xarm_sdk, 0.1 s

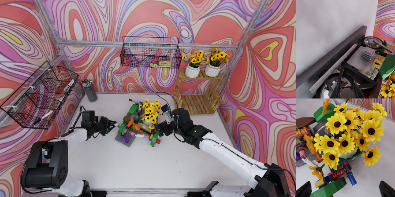R 325 -82 199, 65 45 -62, 57 -82 0, 93. L 378 217 96, 57 -61 -56, 52 -25 81, 17. Camera -90 15 818, 70 -1 -72, 0 -100 2
right.set_servo_cartesian([324.8, -81.6, 198.8, 179.6, -51.7, 35.2])
right.set_gripper_position(844)
left.set_servo_cartesian([377.6, 216.6, 96.4, 124.4, 10.0, 49.8])
left.set_gripper_position(153)

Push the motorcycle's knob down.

right.set_servo_cartesian([324.9, -81.5, 199.0, 179.7, -51.7, 35.0])
right.set_gripper_position(850)
left.set_servo_cartesian([395.1, 210.8, 97.1, 124.1, 9.3, 50.4])
left.set_gripper_position(103)
